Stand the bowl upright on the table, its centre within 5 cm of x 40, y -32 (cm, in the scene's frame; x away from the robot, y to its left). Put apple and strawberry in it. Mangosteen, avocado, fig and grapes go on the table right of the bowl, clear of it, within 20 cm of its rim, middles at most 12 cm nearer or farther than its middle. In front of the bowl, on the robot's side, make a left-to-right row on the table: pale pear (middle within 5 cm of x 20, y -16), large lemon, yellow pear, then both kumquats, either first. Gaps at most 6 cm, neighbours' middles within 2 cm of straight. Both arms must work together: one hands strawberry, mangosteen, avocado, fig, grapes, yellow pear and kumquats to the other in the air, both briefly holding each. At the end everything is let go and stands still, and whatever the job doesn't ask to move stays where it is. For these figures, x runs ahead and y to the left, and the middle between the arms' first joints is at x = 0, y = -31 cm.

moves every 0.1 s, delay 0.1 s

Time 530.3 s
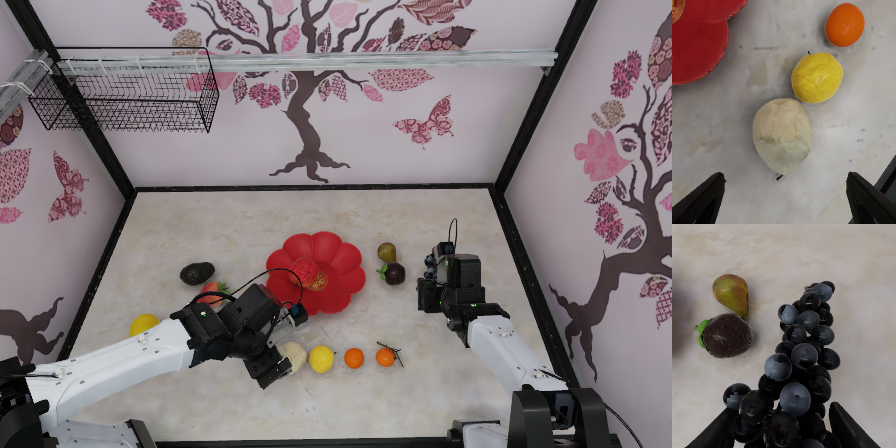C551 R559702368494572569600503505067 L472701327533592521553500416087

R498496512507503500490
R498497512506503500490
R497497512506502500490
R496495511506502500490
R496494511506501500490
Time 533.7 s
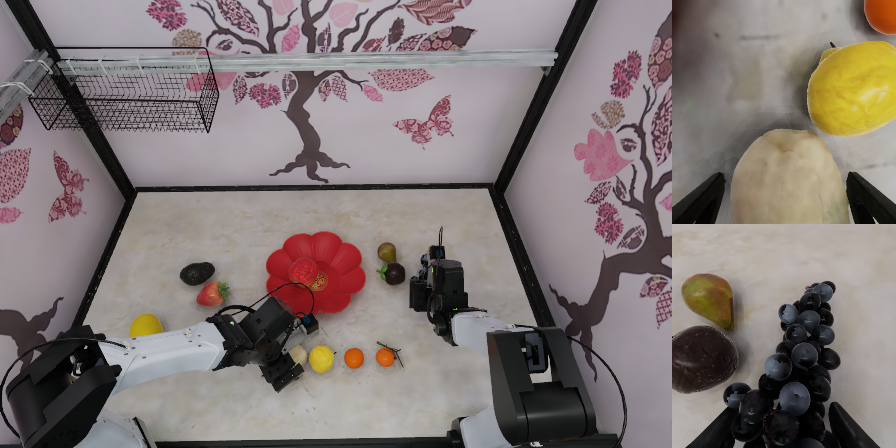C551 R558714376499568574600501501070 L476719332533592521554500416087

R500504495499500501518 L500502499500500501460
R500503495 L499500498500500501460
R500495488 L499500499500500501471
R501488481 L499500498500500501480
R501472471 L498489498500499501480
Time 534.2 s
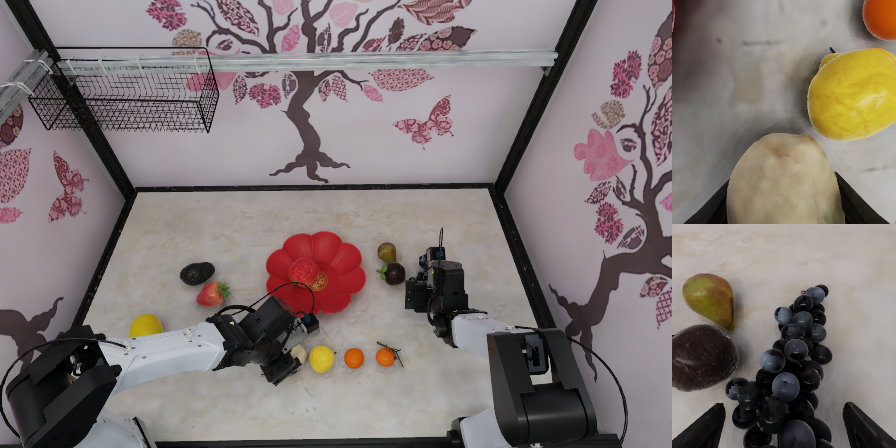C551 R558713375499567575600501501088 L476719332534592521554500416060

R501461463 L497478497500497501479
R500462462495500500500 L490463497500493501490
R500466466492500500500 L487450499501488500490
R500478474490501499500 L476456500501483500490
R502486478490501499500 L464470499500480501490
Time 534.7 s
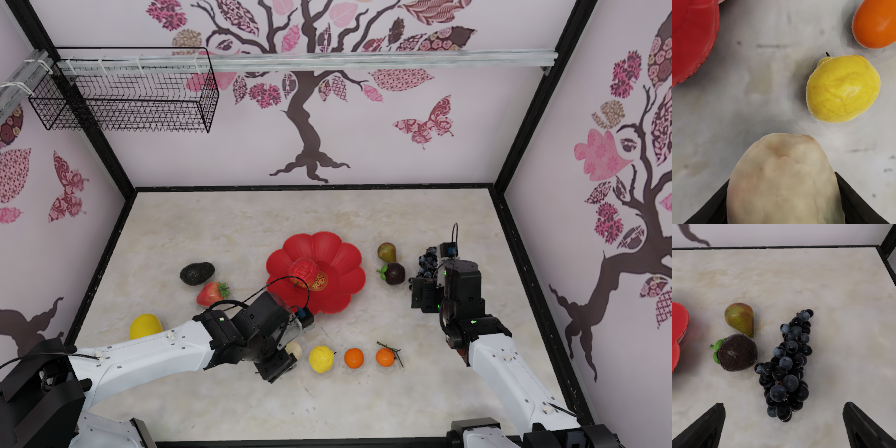C551 R558693367497561579600502501088 L474709331533591524559500419060

R502499482491501499500 L455487498498479503490
R502504486492501499500 L452497498497478503490
R502505490494501500500 L456502496497481504490
R501501494496501500500 L462503497498483503490
R501498496 L476501498499488502490
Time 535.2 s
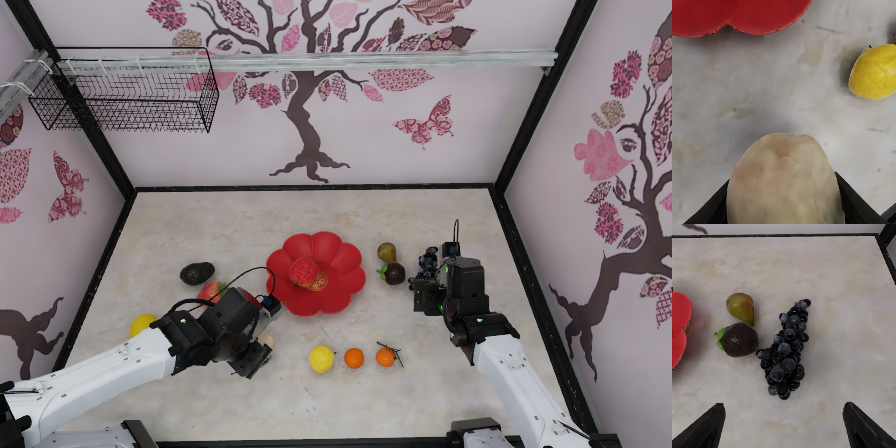C551 R558691363498567574600502501088 L460704331526591531576500435060

R501497497 L479501499499490502490
R501497498 L481500499499491501490
R501499498 L482500500499492501490
L483500499500493501490
L486500499500494502490
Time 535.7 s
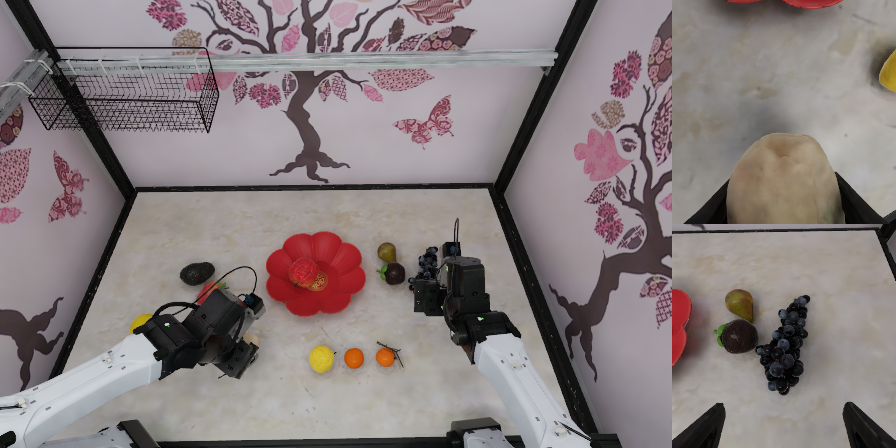C551 R558691362498568573600502500088 L453704331522592533583500444060

L487500499500494502490
L487500499500494502490
L486500499500494501490
L487500499500495501490
L488500500500495501490
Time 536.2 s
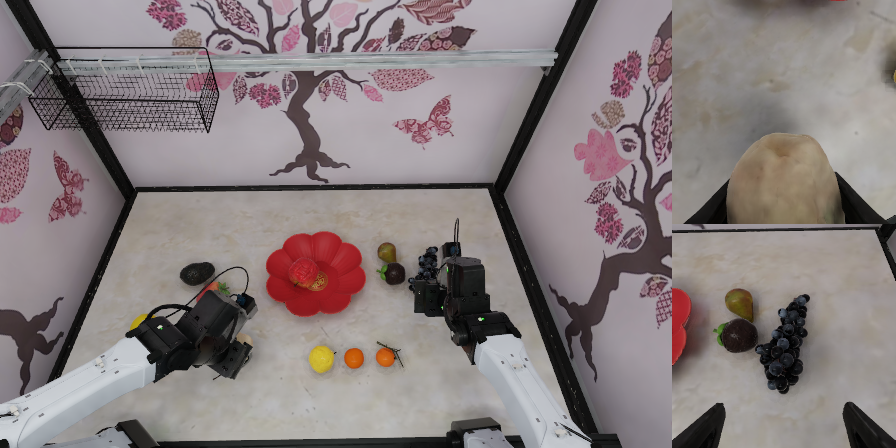C551 R558691362499569573600502500088 L449705331520592534586500449060

L489500500499495501490
L491500499499496501490
L493500498499497501490
L496499498
L496500498
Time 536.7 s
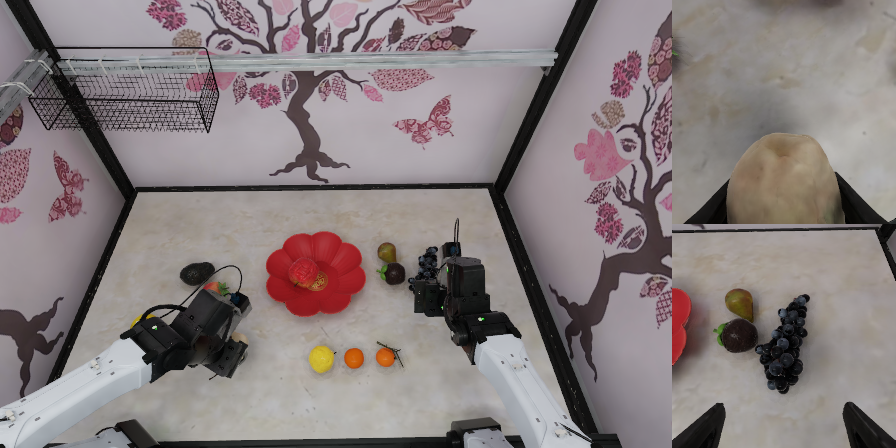C551 R558691362499568573600502500088 L447705331519592535588500452060

L496499498
L496500498
L497499499
L497500500
hold
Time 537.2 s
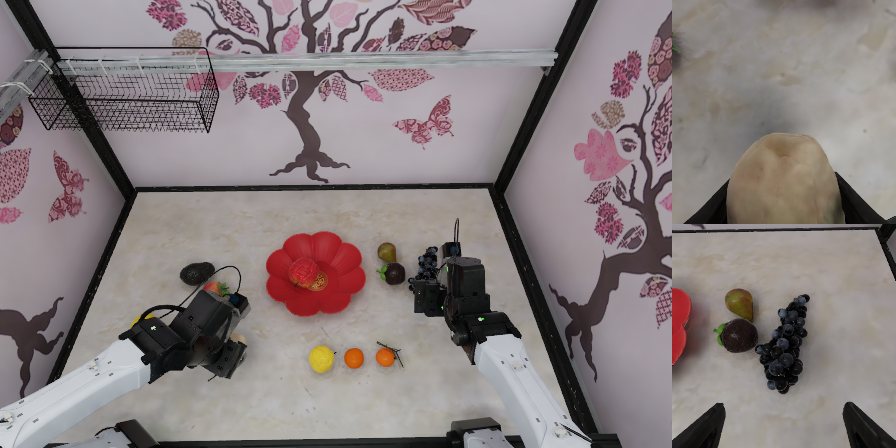C551 R558691362499568573600502500088 L447705331519592534588500452060

hold
hold
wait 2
L503508502
L505517505501500500490
L506528506
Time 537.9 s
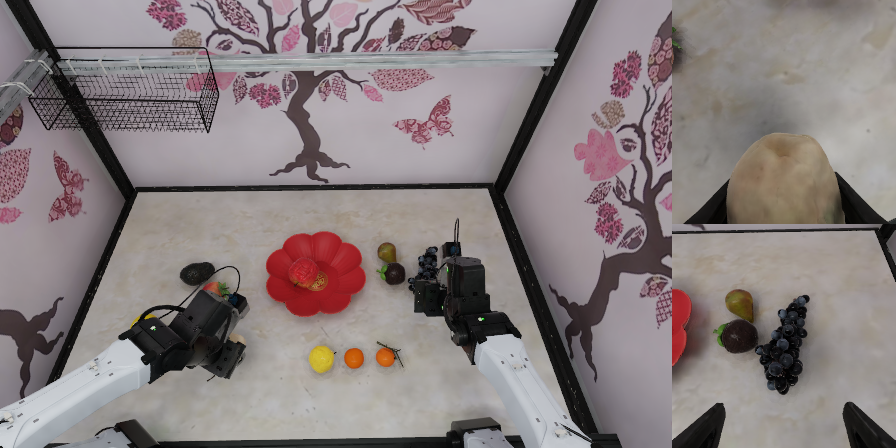C551 R558691362499568573600502500088 L446706331518592534588501453060

L507534507
L508530508
L509524509504500498490
L510512510505501497490
L509504508504501497490
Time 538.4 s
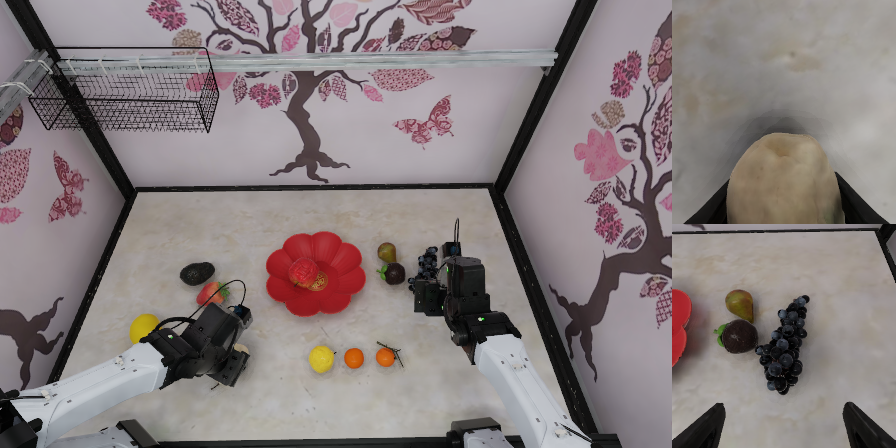C551 R558691362499568573600502500088 L445718331515593533589502454060

L508499507503501498490
L506500505
L505499503501501499518
L505498503501501499518
L504498502501501499515
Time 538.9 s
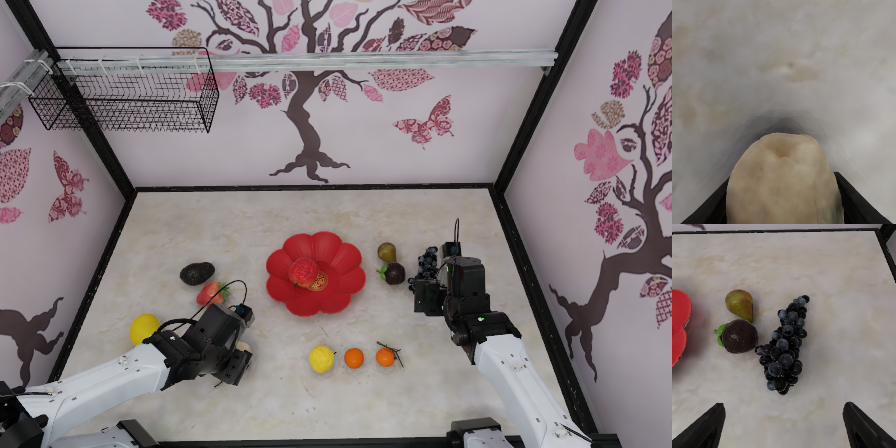C551 R558691362499568573600502500088 L446719332517592535589501454069

L504498502
L502489499500499500500
L501479495500498500500
L495463492499495500517
L490450492498492499517
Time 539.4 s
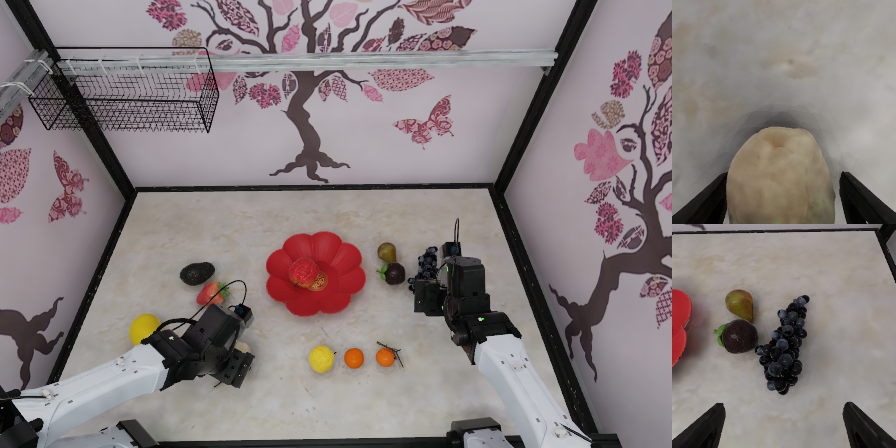C551 R558691362499568573600502500088 L446716331516592535589501455081

L482456494497490500509
L475469495494489502500
L468482496492489504500
L468485498492490503500
L468483502493490501500
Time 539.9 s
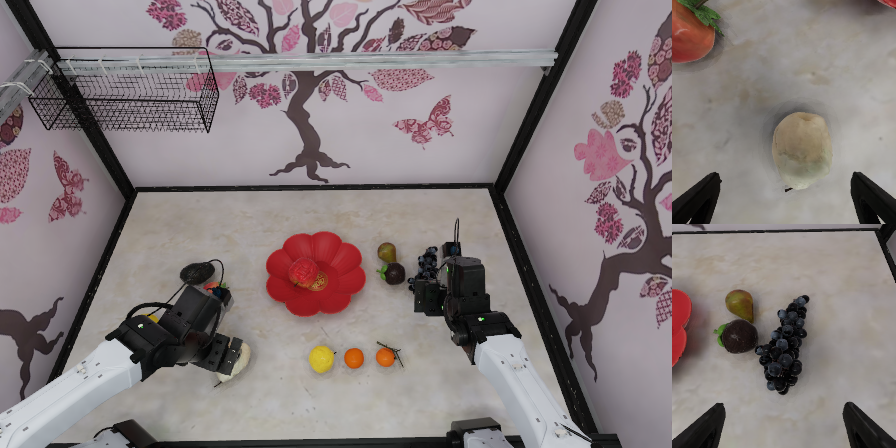C551 R558691362499568573600502500088 L439702332511593536595500469093

L468481504494491500500
L467482506495491500500
L467485506494491500500
L466491506493491500500
L466494507493492499500
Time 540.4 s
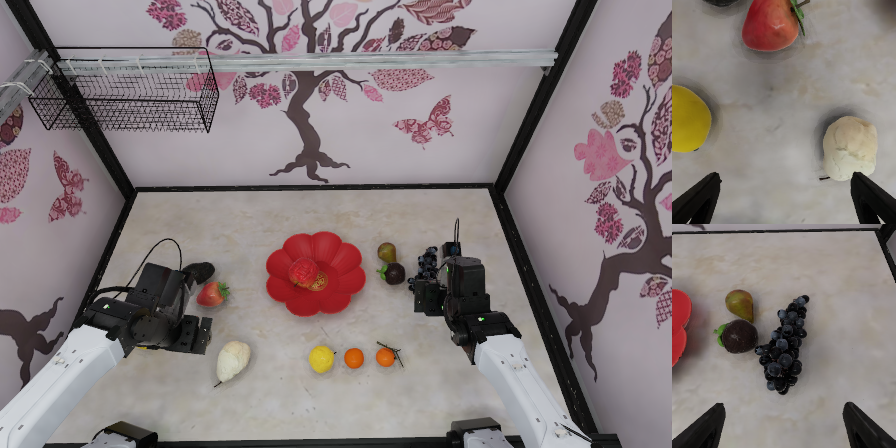C551 R558691362499568573600502500088 L423696336503595532599501490093

L467497508494492499500
L468498509495492499500
L471500510495493499500
L472502510496493499500
L476502510497494499500
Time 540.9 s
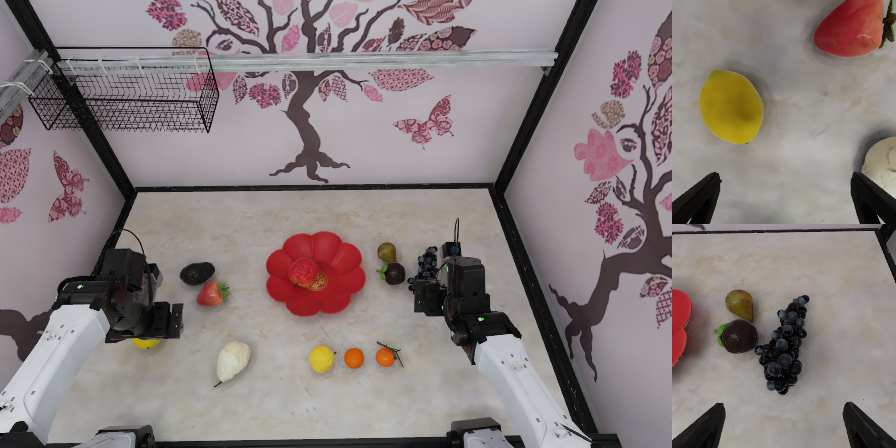C551 R558691362499568573600502500088 L407697339497597525600501508093

L479502510498495498500
L488499510
L490499511501499499500
L492499510501499499500
L493498510
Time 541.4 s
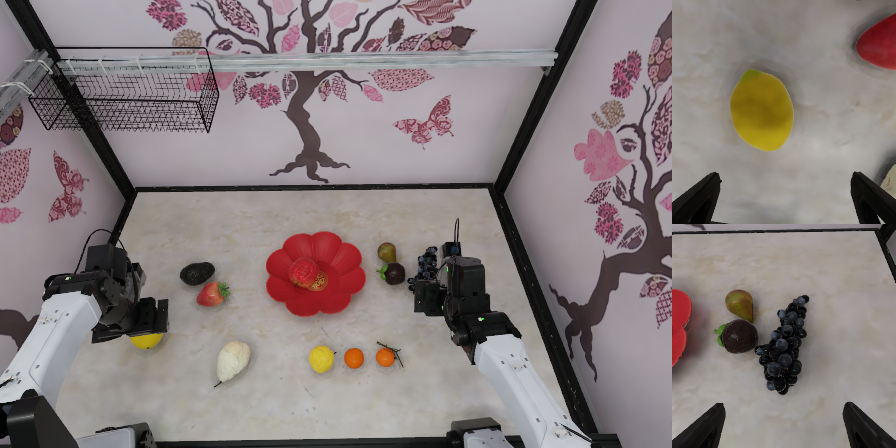C551 R558691362499568573600502500088 L399699341495598520598502517093

L493499510501499499500
L493498509501499499500
L493498509
L493498509501499499500
L494499509
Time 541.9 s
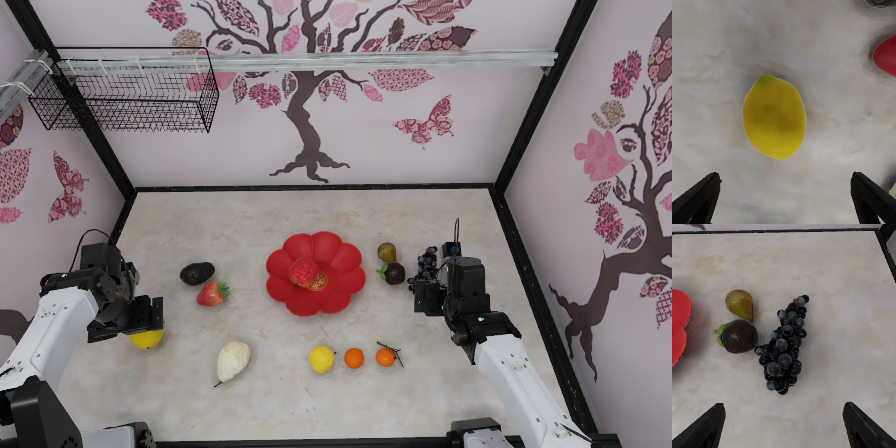C551 R558691362499568573600502500088 L396701342494598519598502522093

L496498508501500499500
L495498508500500499500
L495498508
L496498507
L498497506
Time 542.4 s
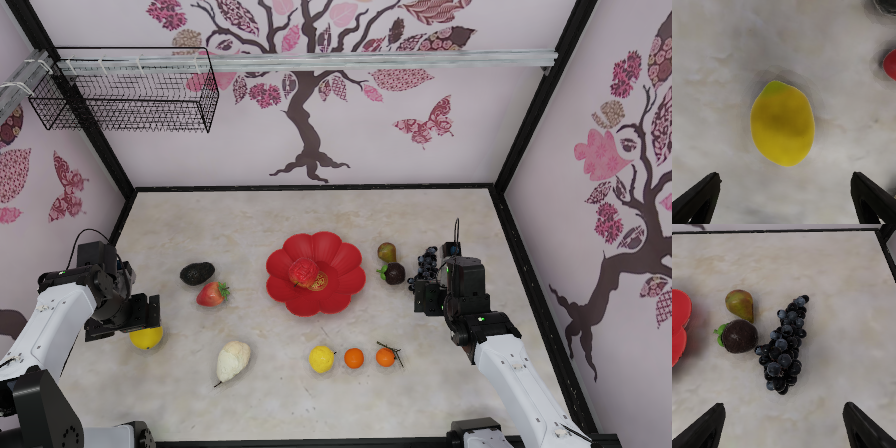C551 R558691362499568573600502500088 L393702343493598518597502524093

L500497506
L500497505
L500497505
L500497505
L500497505
L501498503
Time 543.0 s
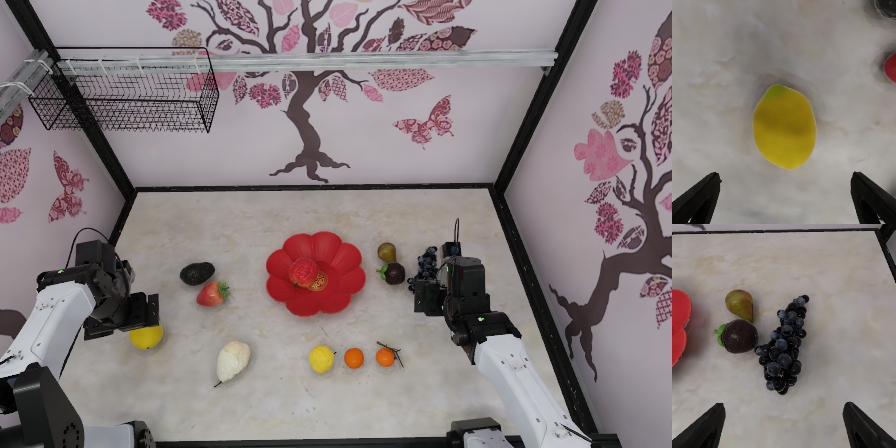C551 R558691362499568573600502500088 L393701344493598518597502523093

hold
hold
hold
hold
hold
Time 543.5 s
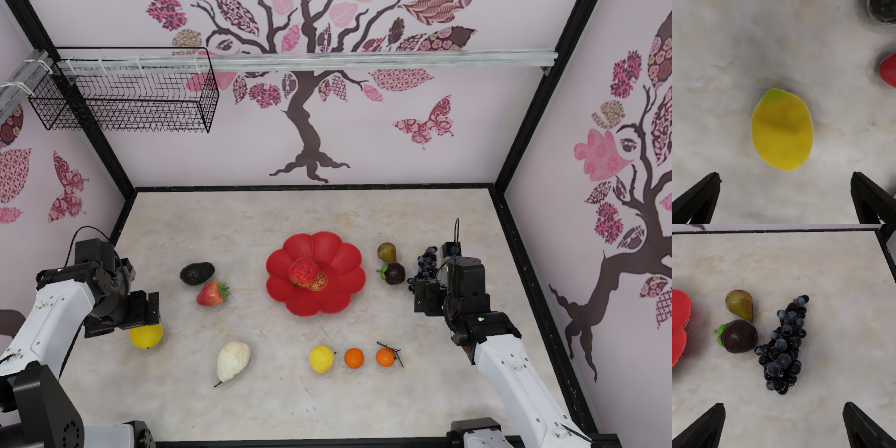C551 R558691362499568573600502500088 L393701345494598519597501522093

L499508500
L499516501
L498528503
L498538502499501499500
L498542504
L497539507
L498534509
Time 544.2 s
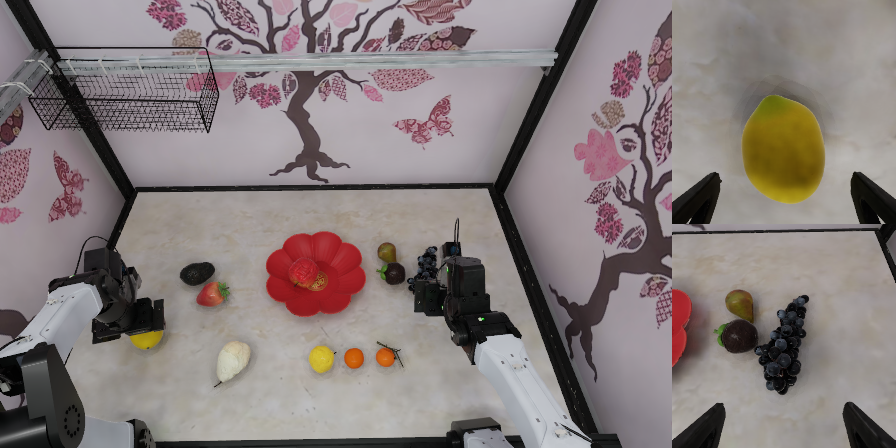C551 R558691362499568573600502500088 L393711345496599516598500522093

L498530509
L499520506
L499512503
L500506500
L501505498
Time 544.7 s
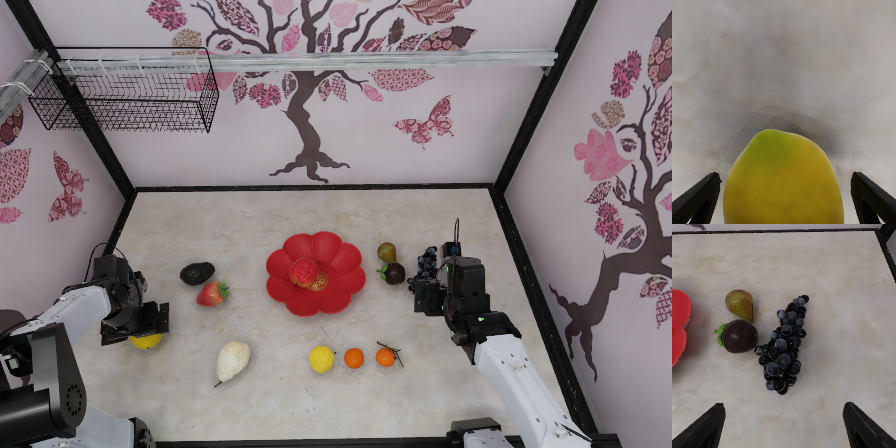C551 R558691362499568573600502500088 L392719348495598519598500522093

L502504495499500500460
L502501494499500499460
L502501494499500499469
L502501494499500500479
L502490494499501500479
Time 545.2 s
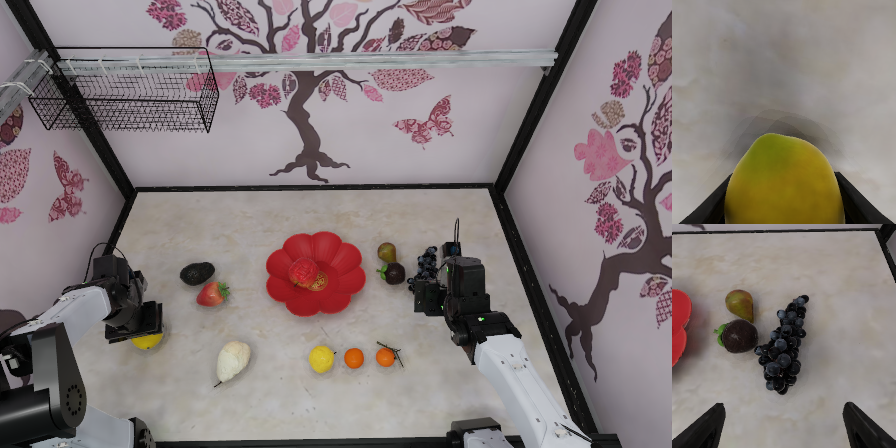C551 R558691362499568573600502500088 L392719349495598520598500522064

L502479494499502500479
L503457494499504500490
L504438497501505500490
L515437494501507500490
L528447485498509500490
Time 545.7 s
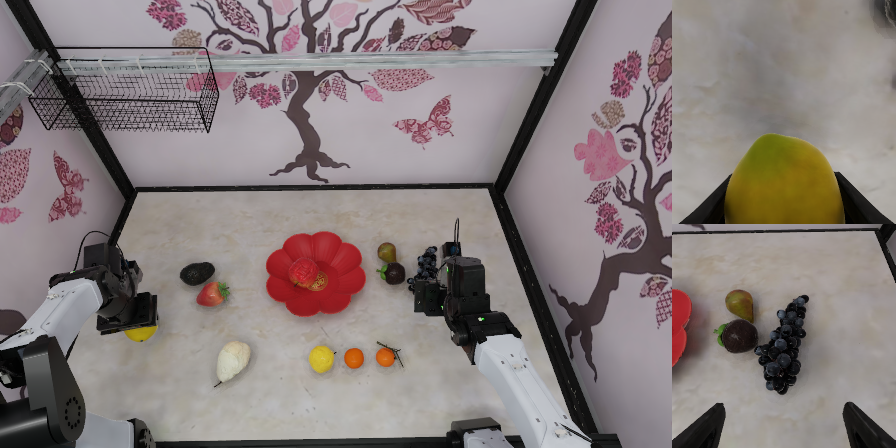C551 R558691362499568573600502500088 L392706350495598521598500519064

L539468477495509499490
L543479476494508499490
L542487479496506499490
L540489483498504500490
L540491486500503501490
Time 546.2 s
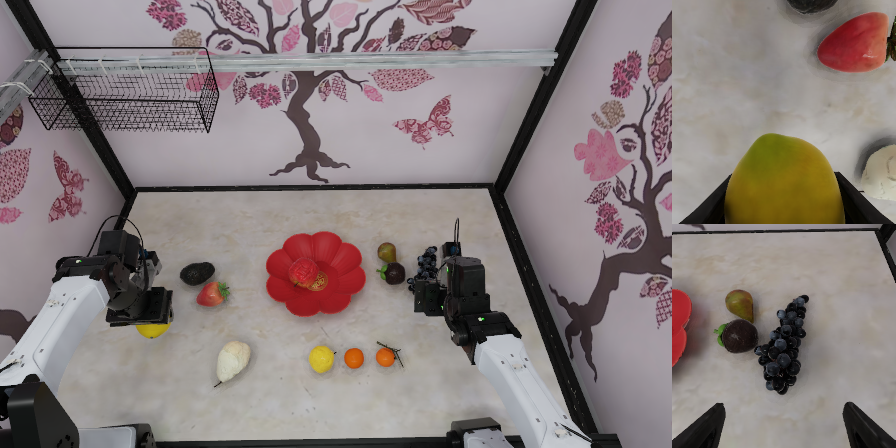C551 R558691362499568573600502500088 L408695345500598519600499503064

L539494487500502501490
L538496487500501501490
L536498487500500501490
L536499487500500502490
L535498487501500502490
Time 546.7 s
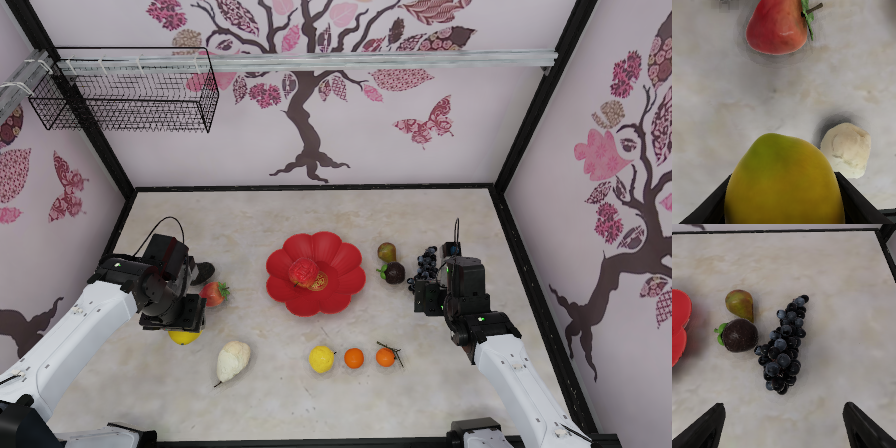C551 R558691362499568573600502500088 L426694341503598518600498492064

L535499488501500502490
L535499490501500502490
L536499492501500502490
L537498494502500502490
L537498495502500501490
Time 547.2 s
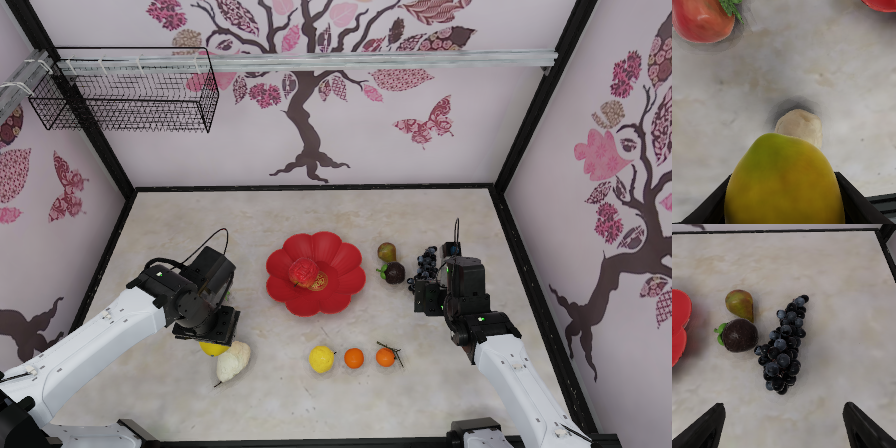C551 R558691362499568573600502500088 L443695335504598517599499483064

L537498495503500501490
L537500497503501501490
L537502497503501501490
L532504498503501501490
L528505499503501500490
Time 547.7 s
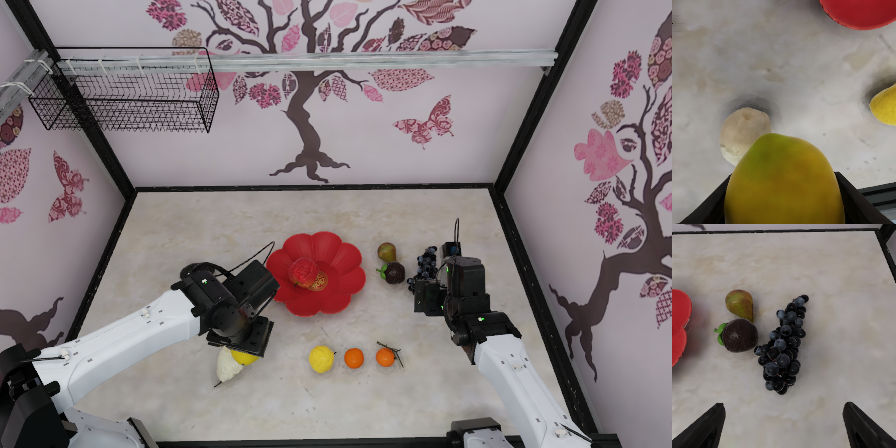C551 R558691362499568573600502500088 L459696331504599516597500476064

L517502502503499500490
L515503503504500500490
L514504503504500500490
L511504502504500501490
L510505502503500501490
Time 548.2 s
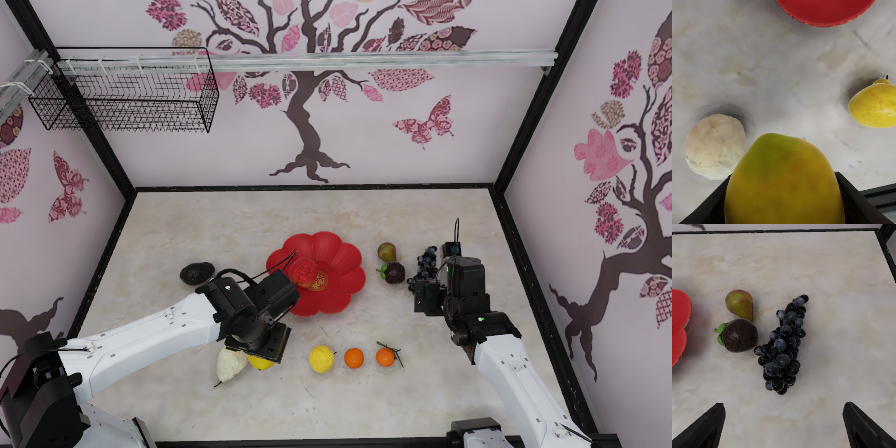C551 R558691362499568573600502500088 L466699330505599516596499473063

L508506503503500501490
L506506503
L505507502503500501490
L503508502
L501508501502500502490
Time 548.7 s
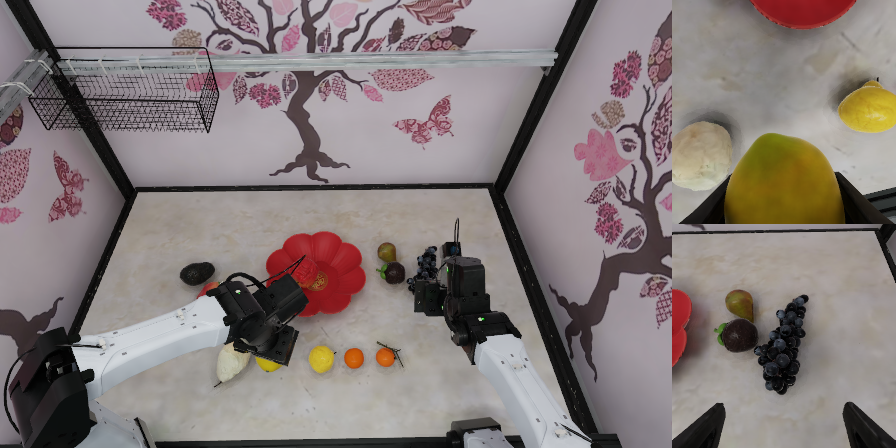C551 R558691362499568573600502500088 L470701330507598517596499471063

L498511500
L497512499501500503490
L496511499501500503490
L497508499501500503490
L497506499
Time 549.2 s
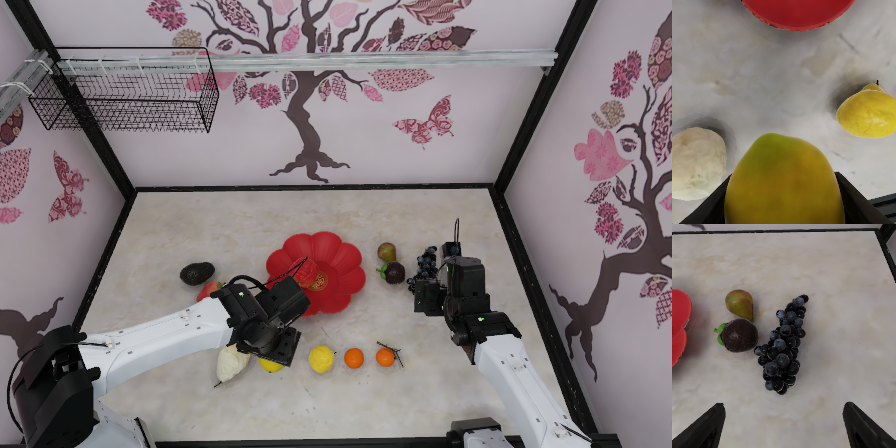C551 R558691362499568573600502500088 L471703331507598517596498471063

L496505499
L496505499501500503490
L496505499501500503490
L496504499
L497503499
L498501500
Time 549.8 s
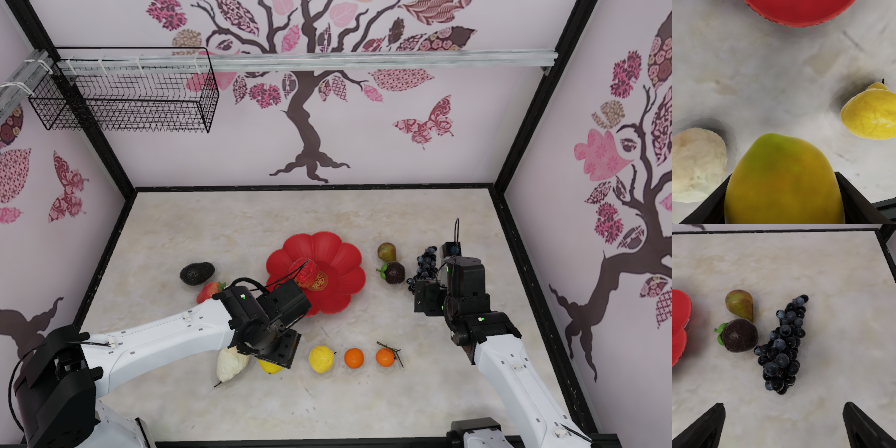C551 R558691362499568573600502500088 L470704330506598518595500470063

hold
hold
hold
hold
L502509502
L503517505
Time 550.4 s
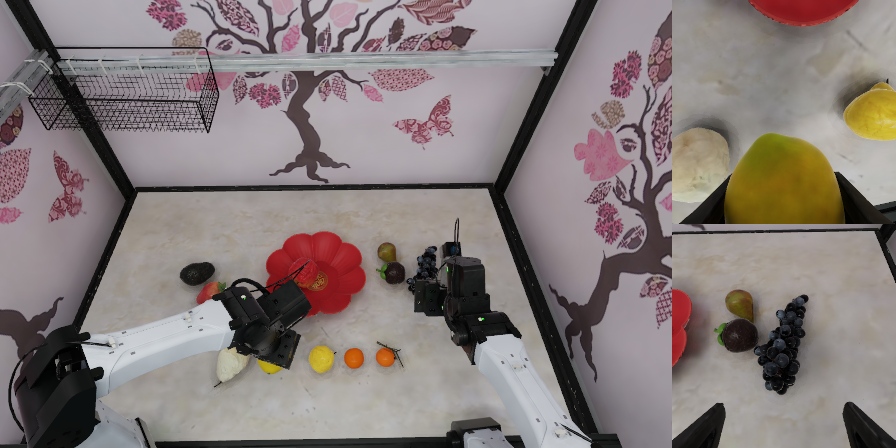C551 R558691362499568573600502500088 L470705330505598518595501470063

L503528506
L504533507
L505530506
L506525507502501497490
L506513507503501496490
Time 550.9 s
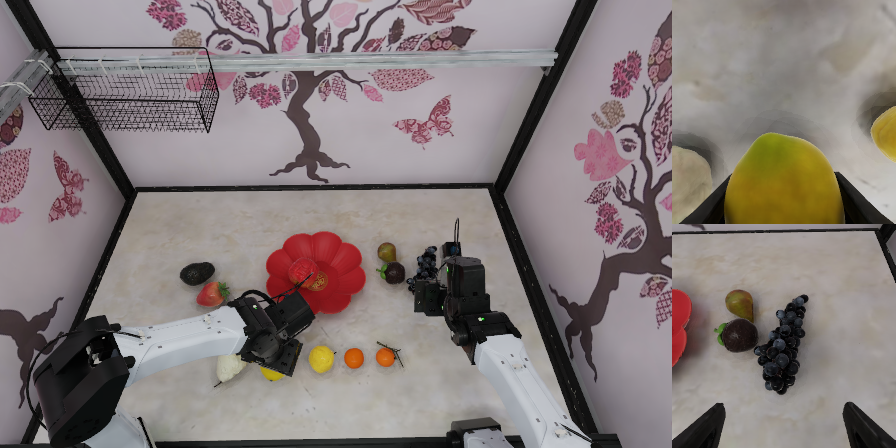C551 R558691362499568573600502500088 L470717330502599516595503470063

L506504506503501497490
L505499506502501497490
L504498505
L503497504501501499519
L502497503501501499519
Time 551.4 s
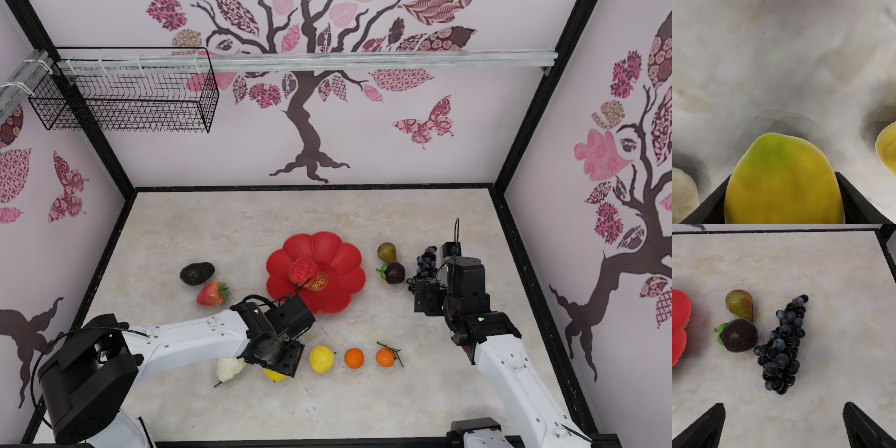C551 R558691362499568573600502500088 L471719331504598518595501470065

L501497502500500499515
L501497502
L500486501501502498500
L500476499502504498500
L496460500505508496491
L493446502507510493491
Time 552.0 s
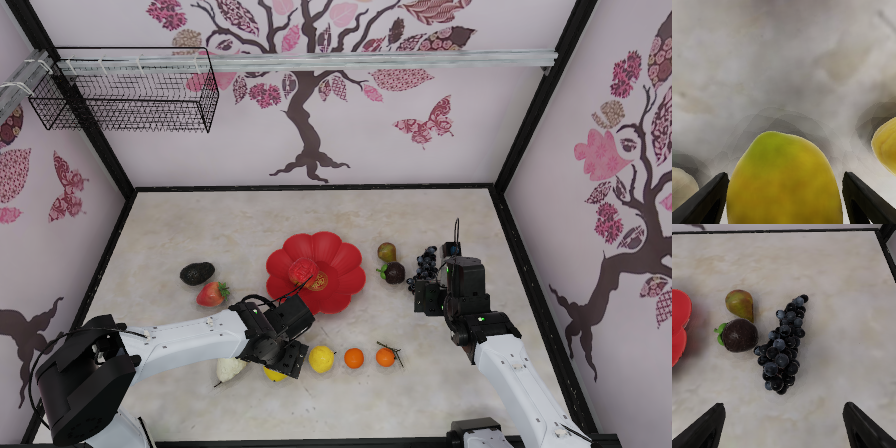C551 R558691362499568573600502500088 L470716331506598519594501467077

L486448510508512492495
L480457516507512493500
L478472517505512495500
L480481515503513496500
L478484515504515495500
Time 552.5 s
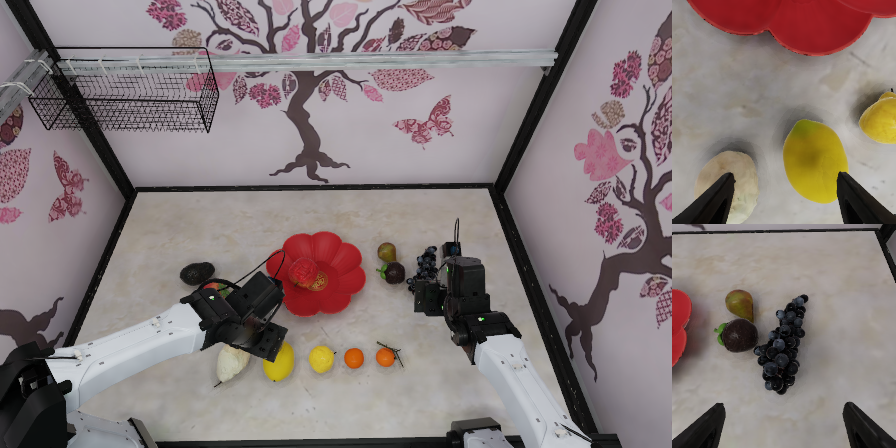C551 R558691362499568573600502500088 L463702337515595527591498459073

L475484517504516494500
L474483519506517493500
L477482522507518491500
L478484521508519491500
L479485522508520491500
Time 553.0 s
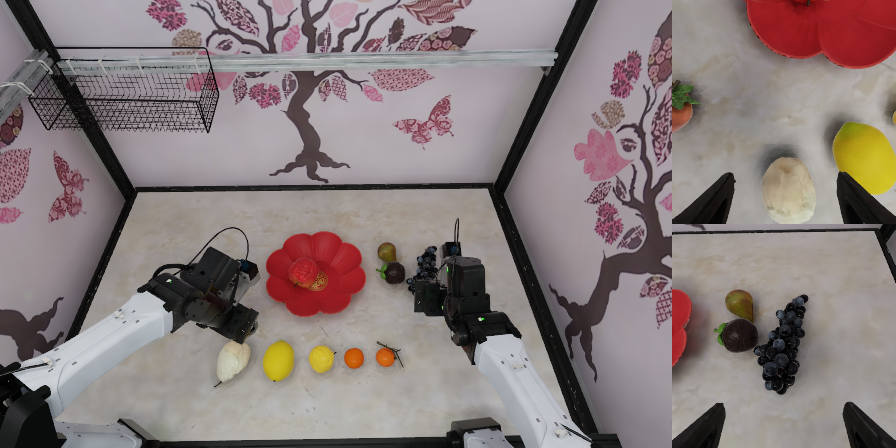C551 R558691362499568573600502500088 L449699346521593530586496450073

L480486523509520490500
L481486524510521490500
L482487526511521489500
L483488528511521489500
L483486531512521489500
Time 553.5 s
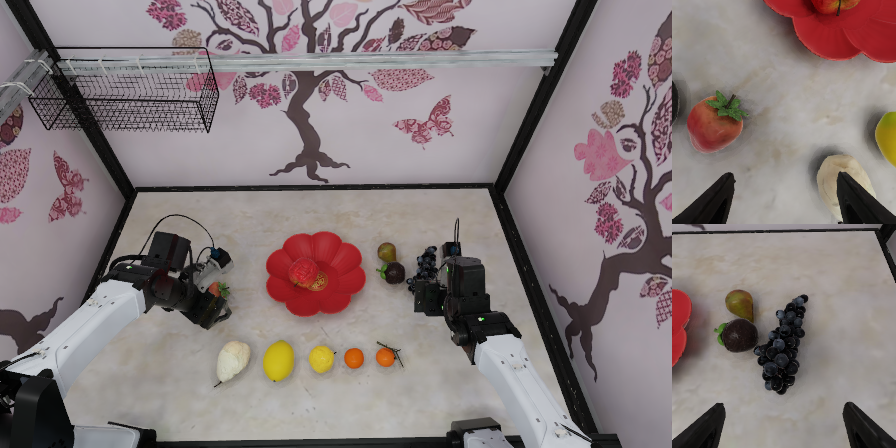C551 R558691362499568573600502500088 L435698354533590530578493438073

L483484533514521489500
L482485532514521489500
L482486531514521489500
L481488530513520489500
L481490528513520489500
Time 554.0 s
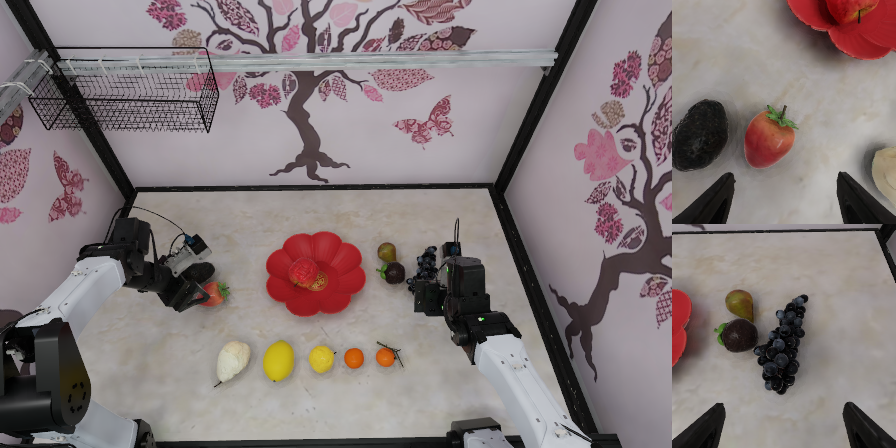C551 R558691362499568573600502500088 L422699366545583532566493425073

L482492525512519489500
L484492522511518489500
L487492519510516489500
L490491517510514490500
L497489509507511491500
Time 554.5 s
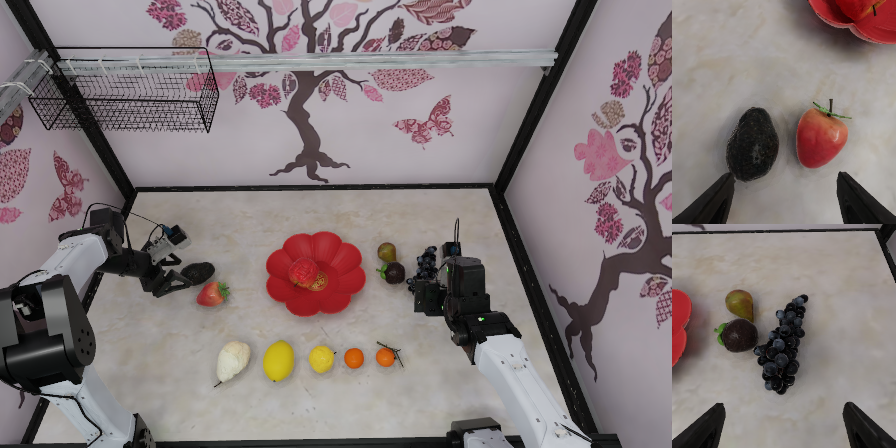C551 R558691362499568573600502500088 L410701377556577531552496415073

L499489507506509491500
L499489508506508491500
L499490507505506492500
L498492507504505492500
L499491505504505492500
